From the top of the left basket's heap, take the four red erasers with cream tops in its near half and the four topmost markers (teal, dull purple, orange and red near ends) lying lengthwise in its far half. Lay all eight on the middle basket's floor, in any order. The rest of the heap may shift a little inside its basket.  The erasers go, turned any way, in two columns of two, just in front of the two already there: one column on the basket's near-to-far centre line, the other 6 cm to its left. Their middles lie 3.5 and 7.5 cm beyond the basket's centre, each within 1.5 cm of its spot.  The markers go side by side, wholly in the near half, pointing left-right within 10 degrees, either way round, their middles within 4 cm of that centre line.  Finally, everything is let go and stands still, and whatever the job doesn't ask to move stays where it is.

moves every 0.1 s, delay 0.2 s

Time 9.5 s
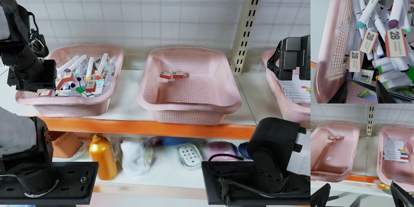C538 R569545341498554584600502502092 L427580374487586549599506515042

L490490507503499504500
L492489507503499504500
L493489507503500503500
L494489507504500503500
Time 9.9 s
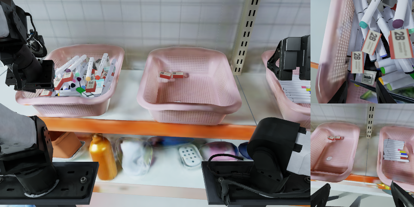C538 R569545341498554584600502502092 L426581374487587548599507515042

L494489508504500502500
L495489508504499502500
L495489507504500502500
L495490508504500502500
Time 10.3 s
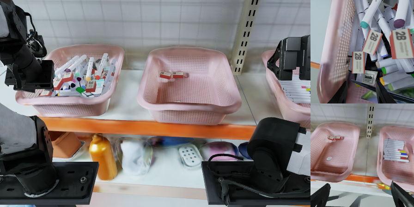C538 R569545341498554584600502502092 L425580374486587548599507515042

L495490508504500502500
L496490507503499502500
L496490506503499502500
L496490507503499502500
L496490507503500502500
L496490507503500501500
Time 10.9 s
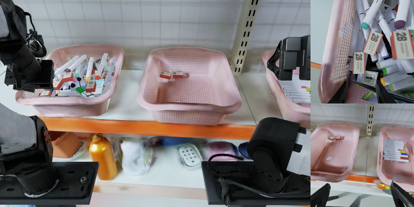C538 R569545341498554584600502502092 L425580374486586548599508515042

L496490507503500501500
L497490507503500501500
L496490507503500501500
L492494514503499502500
L489499520502498502500
L490512515499497500500
L493522507496496498500
L497518506497497499500
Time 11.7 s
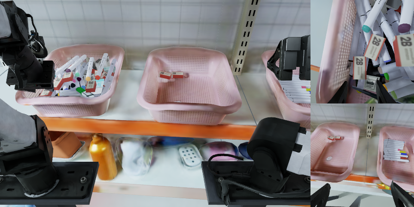C538 R569545341498554584600502502092 L424584377486587547599508515042

L501516504497498499500
L498506504499499500500
L496499504501500501500
L496497503
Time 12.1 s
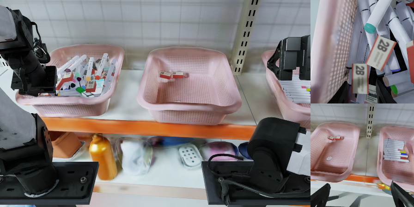C538 R569545341498554584600502502092 L423588378486589544598507517042

L497497504
L497497504
L497497504
L497497504
L497497504
L498498502
L498498502
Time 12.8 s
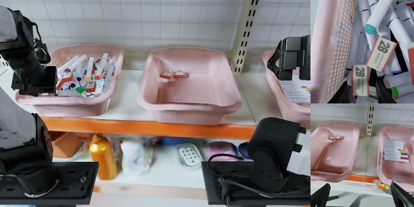C538 R569545341498554584600502502092 L423588379486589544598508516042

L499498502
L499498502
L499498502
L499498502
L499498502
L499498502
L499498502
L499498502
L499498501
L500498501500500500493
L500499501500500500493
L500499501500500500486
